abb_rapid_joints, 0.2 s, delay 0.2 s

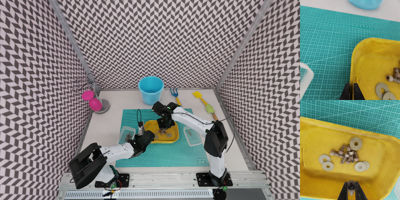R joints 45 115 101 -71 5 33, 296 -25 108, 12 1 -99, 21 -98 2, 12. L joints -51 81 31 2 -36 -44, 279 116 63, 78 -5 -62, 5 -99 15, 7. Camera -87 66 882, 63 1 -78, -1 -100 -2
T_ROB_R: MoveAbsJ [45.1,114.8,101.1,-70.5,4.9,33.1], vmax, fine, tool0;
T_ROB_R: g_MoveTo 11.9;
T_ROB_L: MoveAbsJ [-50.9,81.1,30.7,2.2,-36.0,-43.9], vmax, fine, tool0;
T_ROB_L: g_MoveTo 6.9;

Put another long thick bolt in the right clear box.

T_ROB_R: MoveAbsJ [44.1,112.0,98.8,-70.0,4.8,31.1], vmax, fine, tool0;
T_ROB_R: g_MoveTo 7.7;
T_ROB_L: g_MoveTo 2.1;
